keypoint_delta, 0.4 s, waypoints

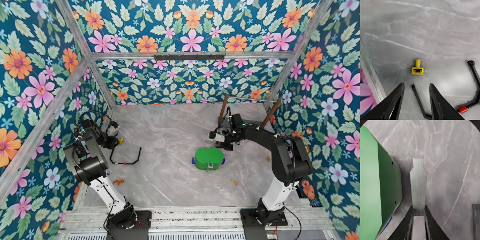R 210 819 471, -49 86 14, 13 -9 99, 19. L -396 833 507, 22 87 44, 89 0 -45, 47. Camera 888, -1 78 63, 100 1 0

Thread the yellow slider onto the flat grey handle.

R468494528475480514461478475 L500498500496500504504499500
